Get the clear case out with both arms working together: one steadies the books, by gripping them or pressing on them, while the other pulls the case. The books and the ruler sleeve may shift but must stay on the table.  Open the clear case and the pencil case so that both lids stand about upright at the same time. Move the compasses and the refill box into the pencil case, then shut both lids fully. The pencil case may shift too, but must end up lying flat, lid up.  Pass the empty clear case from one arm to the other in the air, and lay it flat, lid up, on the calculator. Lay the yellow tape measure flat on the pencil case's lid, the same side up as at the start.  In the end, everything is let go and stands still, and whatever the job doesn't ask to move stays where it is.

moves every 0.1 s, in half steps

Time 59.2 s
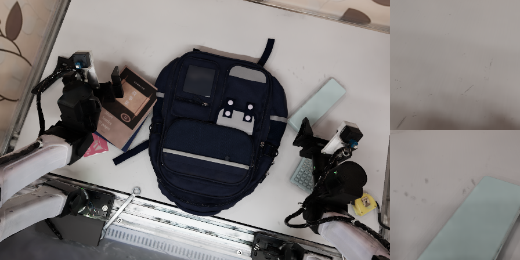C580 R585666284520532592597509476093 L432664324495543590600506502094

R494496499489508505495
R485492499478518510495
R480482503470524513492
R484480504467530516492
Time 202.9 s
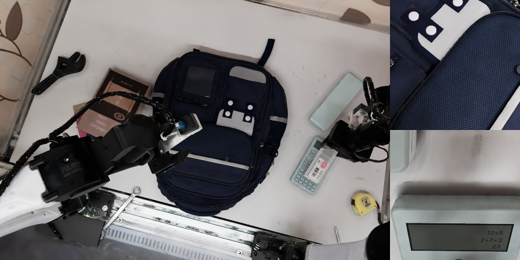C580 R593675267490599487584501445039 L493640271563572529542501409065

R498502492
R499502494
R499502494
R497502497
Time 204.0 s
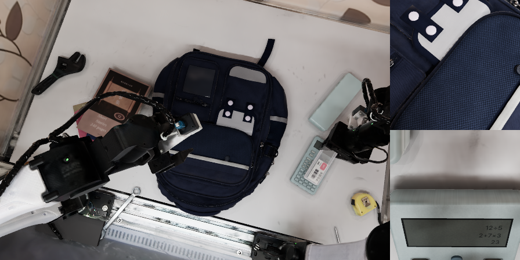C580 R593676266489598486583501445039 L493640271563572529542501409065

hold
R500512500497500503500
R500520498493498504500
R499528496491498504500
R500522498493498504500
R500518500
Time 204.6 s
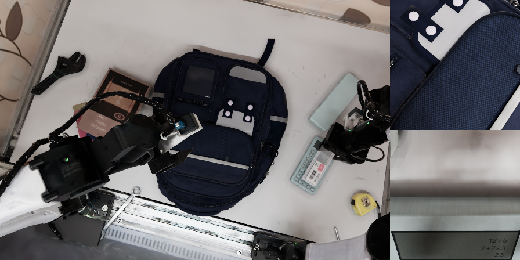C580 R592679265488598482583500445039 L493640271563572529542501409065

R500516502497498503500
R500520500495498503500
R500524500493498504500
R502524501495498503500
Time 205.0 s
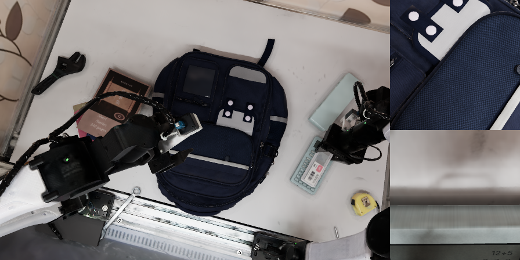C580 R592682264486597478583499445039 L493640271563572529542501409065

R503516503
R503508505
R504504507
R504504507
R504504507
R504504507
R504504507
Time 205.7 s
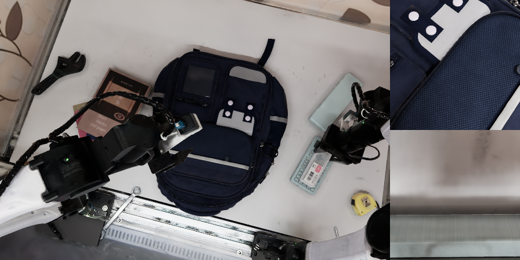C580 R592683264486596477583499445039 L493640271563572529542501409065

R503502505
R503502505
R503502505
R503502505
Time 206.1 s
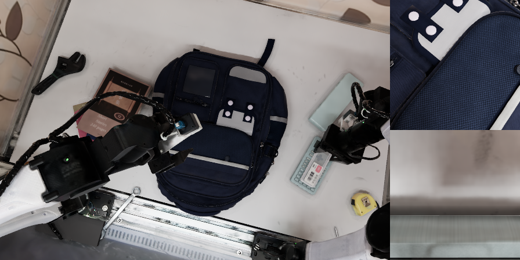C580 R592683264486596477584500446039 L493640271563572529542501409065

R503502505
R503502505
R503502505
R501502506
R501502506
R501502504
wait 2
R500500502500500500514
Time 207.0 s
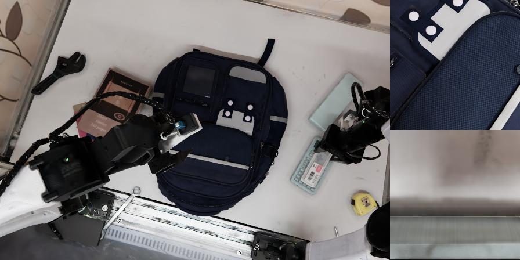C580 R592683264485596477584500446041 L493640271563572529542501409065

R500500502500500500513
R500500500500500500509
R499502496
R499502496
R499502494
R499472494
R499444494
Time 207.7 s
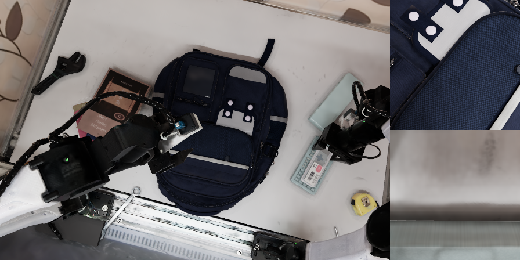C580 R592682265485596478584500445052 L493640271563572529542501409065

R508434473508510490500
R515428443514518482500
R518430413520526474500
R523436410525530469500
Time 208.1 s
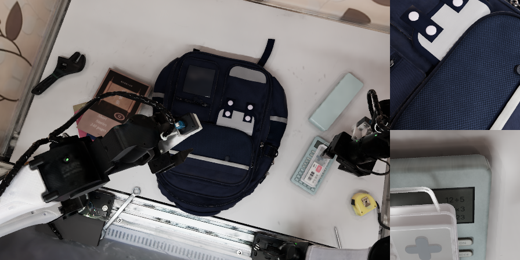C580 R595675257492599486579498439052 L493640271563572529542501409065

R519456444521522476500
R520464448521522476500
R523468443522526474500
R514472447519520479500
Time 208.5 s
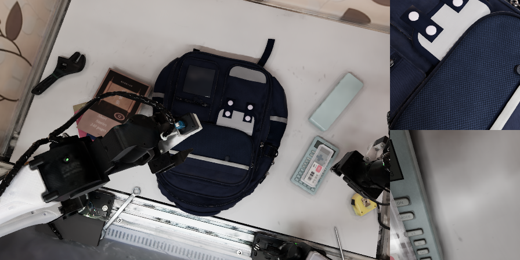C580 R598670247502600497571496430052 L493640271563572529542501409065

R519462444522524474500
R525462444526524471500
R517472451519520479500
R518470448519522477500
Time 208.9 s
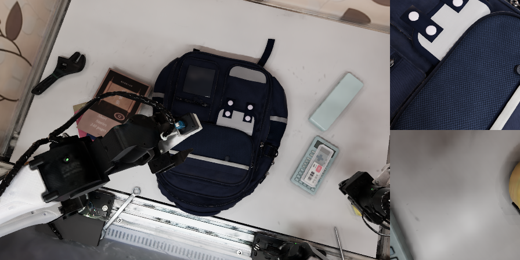C580 R600666238514599506562496422052 L493640271563572529542501409065

R525468459521520476500
R517474451519518479500
R512478466515512484500
R510480475511508485500
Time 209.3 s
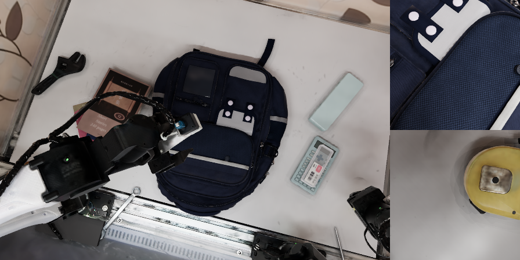C580 R603663231523596512553498415052 L493640271563572529542501409065

R509486479509506487500
R508486475511508487500
R509484477511508487500
R506484484511504487500
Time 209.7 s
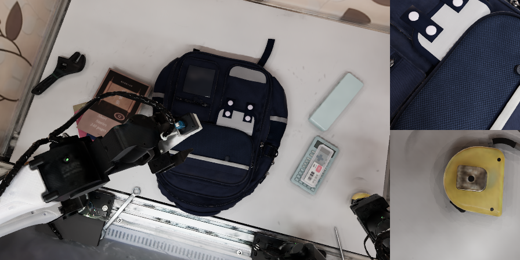C580 R605662227529595514549498413052 L493640271563572529542501409065

R505486488510502489500
R503488489510502489500
R503486489510504489500
R502488493510502491500
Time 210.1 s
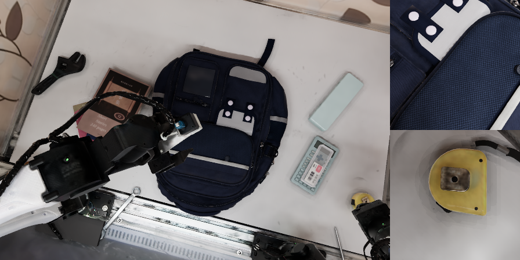C580 R606660224533593515546498411052 L493640271563572529542501409065

R501490498508500492500
R500494502507498494500
R499494506505498497500
R499494506505498497500
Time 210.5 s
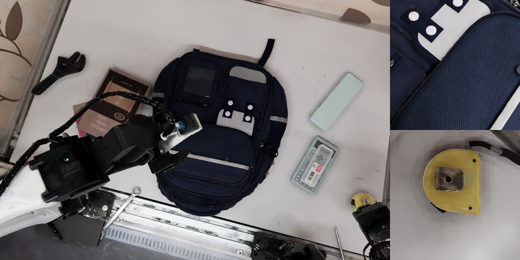C580 R606660224533593515546498411052 L493640271563572529542501409065

R499492506507498496500
R499492506507498496500
R499494504
hold
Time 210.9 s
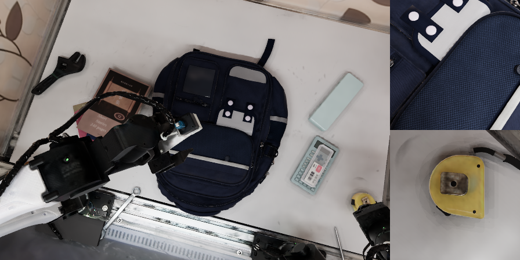C580 R606659224535592518547500412052 L493640271563572529542501409065

hold
hold
hold
hold
R518524508497500503526
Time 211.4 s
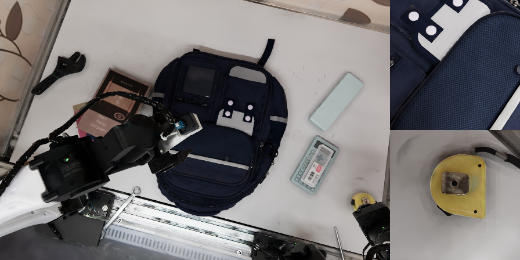C580 R606659225535592519547500412057 L493640271563572529542501409065

R534548514495500505526
R541556517494498508514
R545564522496496507500
R545556526
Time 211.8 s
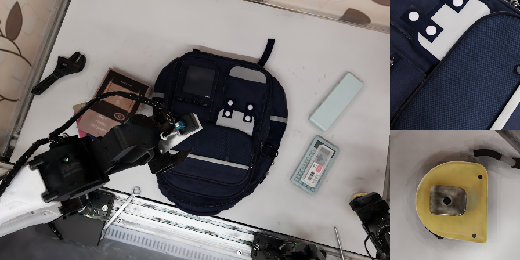C580 R611670226528595514546499411077 L493640271563572529542501409065

R545550526503496497500
R532532521
R527526518505498495500
R522524515505498495500
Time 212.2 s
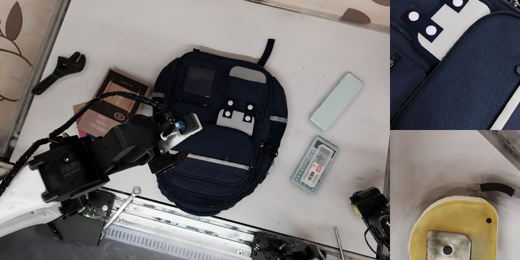C580 R615676228528595515547500412077 L493640271563572529542501409065

R517530512
R513530509
R511518510
R510514508
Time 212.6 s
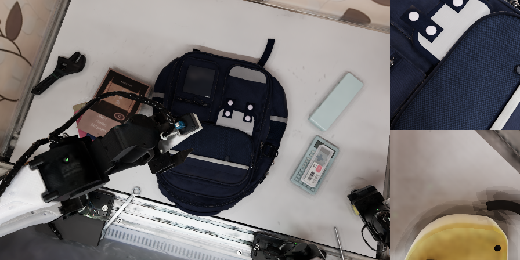C580 R617681229529595515548500412077 L493640271563572529542501409065

R510514506
R507518504
R505520503
R505520505
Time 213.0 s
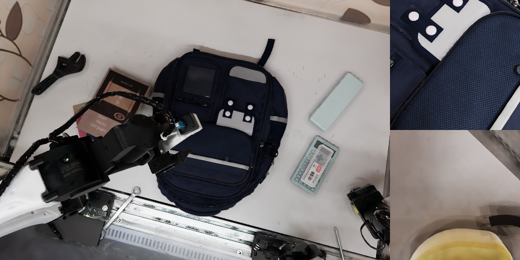C580 R618683230529594516548500412077 L493640271563572529542501409065

R505514505
R503508503
hold
hold
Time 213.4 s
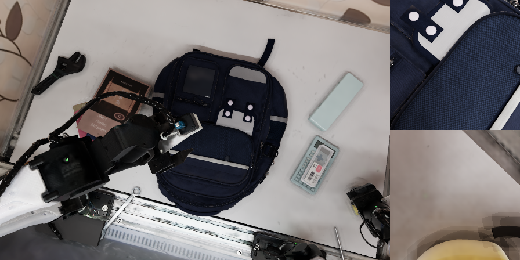C580 R619684230530594516548500412077 L493640271563572529542501409065

R498504500
R498504499
R498504499
R498502499
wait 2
R498500499498500500495
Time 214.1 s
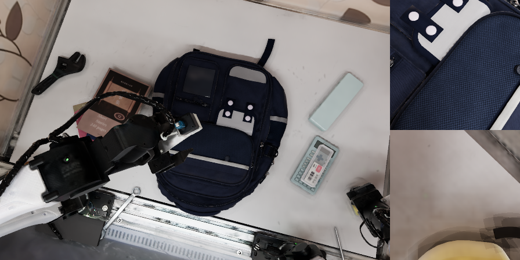C580 R618684230529594516548500412076 L493640271563572529542501409065

R498500499498500500495
R498500499498500500492
R498502499498500500492
R500500498498500500492
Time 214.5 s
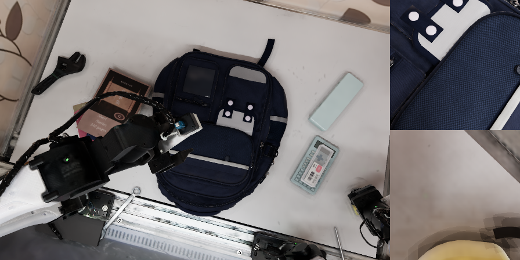C580 R618684230529594516548500412065 L493640271563572529542501409065

R500500498498502500492
R500500498498502500492
R500500498500502500492
R500500500500502500492
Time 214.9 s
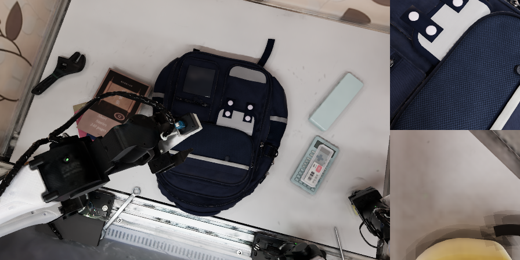C580 R618685230529594516548500412054 L493640271563572529542501409065

R502498500500500500492
R500500500500500500492
R502500500500500500492
R500500500500500500495
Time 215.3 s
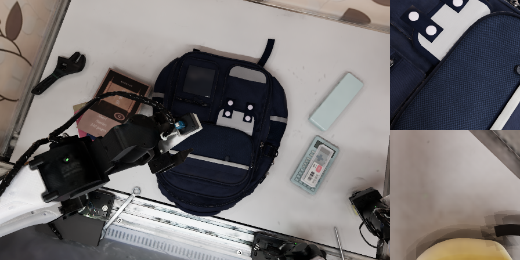C580 R618685230529594516548500412051 L493640271563572530542501409065

R500498500500500500495
R500498502500500500506
hold
R496470501
R492442502
